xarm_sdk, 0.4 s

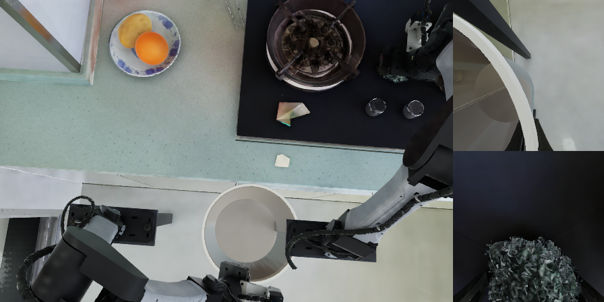R 430 -409 27, 28 -1 -96, -6 -100 -1, 87. L -104 -64 -34, 11 -40 -91, -98 9 -16, 11. Camera 49 -9 816, 18 1 -98, 7 -100 0
right.set_servo_cartesian([430.4, -408.6, 26.9, -179.7, -16.1, -3.4])
right.set_gripper_position(796)
left.set_servo_cartesian([-103.5, -63.8, -34.5, -170.0, -22.3, -99.1])
left.set_gripper_position(105)

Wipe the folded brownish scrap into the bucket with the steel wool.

right.set_servo_cartesian([430.8, -408.8, 27.6, -179.7, -16.1, -3.4])
right.set_gripper_position(800)
left.set_servo_cartesian([-104.5, -61.9, -38.1, -170.5, -22.0, -99.4])
left.set_gripper_position(0)
